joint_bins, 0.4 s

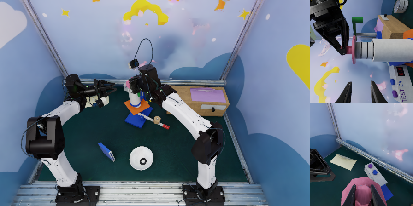R joints 40 109 110 -22 1 0, 452 50 357, 74 57 -35, 61 -79 0, 23. L joints 2 106 74 34 77 87, 444 154 309, 25 -97 1, -1 -1 -100, 29. Camera -131 -47 880, 63 -2 -77, -1 -100 2

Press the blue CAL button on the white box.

128 128 129 128 127 129 125 128 128 128 128 128 128 81
